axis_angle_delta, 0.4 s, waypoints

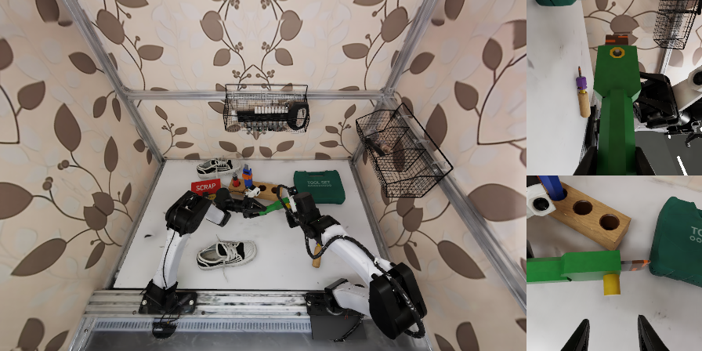R 315 -169 143, 67 20 -71, 34 -94 5, 42. L 338 -46 109, -22 -97 4, -3 4 100, 28. Camera -123 -57 912, 63 1 -77, 1 -100 -1

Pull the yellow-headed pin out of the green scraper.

right position: 3.3 1.2 -3.3; rotation: 0.67 -0.05 0.74 5.6; gripper: 4.1
left position: 0.0 0.0 -0.1; rotation: 0.75 0.66 0.04 0.3; gripper: 0.0
